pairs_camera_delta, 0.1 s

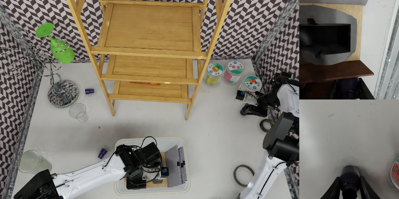R 442 47 994, -31 34 89, 30 -85 44, 33. L -38 307 837, 12 56 82, 4 82 -57, 34. Camera 941, -1 -47 -88

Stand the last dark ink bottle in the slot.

R: position x=+0 y=+0 z=-1 rotation rx=-0.2 ry=-0.1 rz=+0.0 grip=-3 | L: position x=+0 y=+0 z=+0 grip=-2
